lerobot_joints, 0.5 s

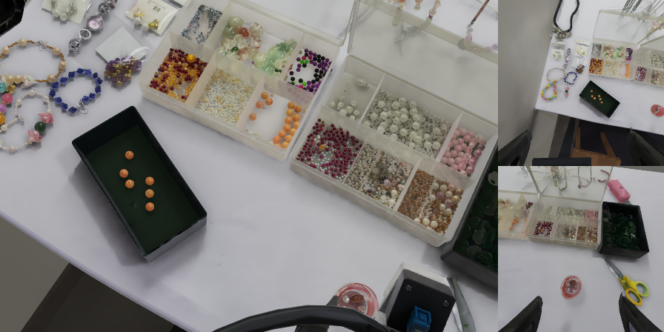R joints 53 45 25 -40 43 45, 203 -148 125, 78 -10 -62, -9 -99 5, 73. L joints -17 78 99 -84 -6 -14, 277 165 319, 47 -2 -88, -2 -100 2, 92. Camera 132 -65 606, 32 10 -94, 31 -95 0
{"right_j1.pos": 53.2, "right_j2.pos": 45.1, "right_j3.pos": 25.5, "right_j4.pos": -39.6, "right_j5.pos": 43.4, "right_j6.pos": 44.9, "right_grip.pos": 80, "left_j1.pos": -17.3, "left_j2.pos": 78.5, "left_j3.pos": 99.5, "left_j4.pos": -84.0, "left_j5.pos": -6.3, "left_j6.pos": -14.4, "left_grip.pos": 100}

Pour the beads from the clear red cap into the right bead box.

{"right_j1.pos": 65.8, "right_j2.pos": 67.9, "right_j3.pos": 16.0, "right_j4.pos": -19.0, "right_j5.pos": 62.1, "right_j6.pos": 67.2, "right_grip.pos": 74, "left_j1.pos": -17.3, "left_j2.pos": 78.5, "left_j3.pos": 99.5, "left_j4.pos": -84.0, "left_j5.pos": -6.3, "left_j6.pos": -14.4, "left_grip.pos": 100}
